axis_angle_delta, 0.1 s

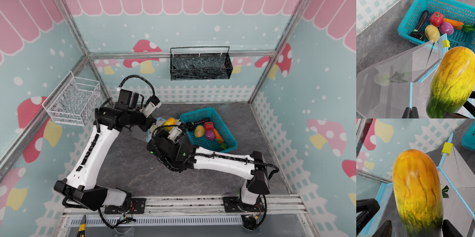R 260 96 296, 92 20 -35, -15 -63 -76, 55. L 302 143 332, 48 -49 -73, -74 -67 -4, 1. Camera -132 34 876, 63 -1 -77, -1 -100 0

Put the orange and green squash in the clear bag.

right position: 0.8 -0.3 1.2; rotation: 0.45 -0.58 -0.68 4.2; gripper: 5.5
left position: 0.0 0.0 0.0; rotation: -0.74 0.30 0.61 0.1; gripper: 0.0
